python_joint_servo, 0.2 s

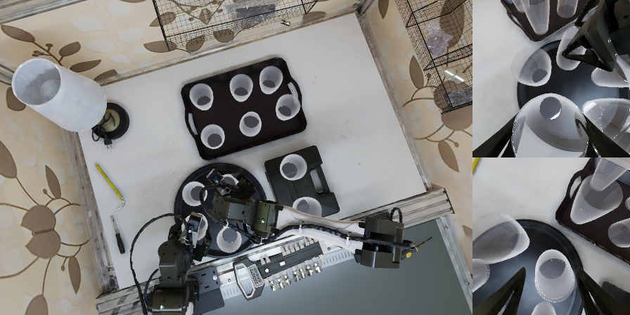R joints 63 112 80 -27 21 25, 275 93 99, 53 28 -80, 50 -86 3, 74. L joints -17 34 25 -43 11 16, 185 218 115, 54 -35 -77, -58 -81 -4, 74. Camera 254 64 974, 11 -3 -99, -29 -96 0
right.servo_j([1.095, 1.962, 1.404, -0.468, 0.359, 0.443])
right.gripper.move(0.074)
left.servo_j([-0.291, 0.586, 0.443, -0.746, 0.191, 0.283])
left.gripper.move(0.074)

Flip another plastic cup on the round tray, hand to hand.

right.servo_j([1.073, 1.773, 1.306, -0.448, 0.275, 0.539])
right.gripper.move(0.094)
left.servo_j([-0.268, 0.518, 0.559, -0.848, 0.244, 0.245])
left.gripper.move(0.033)
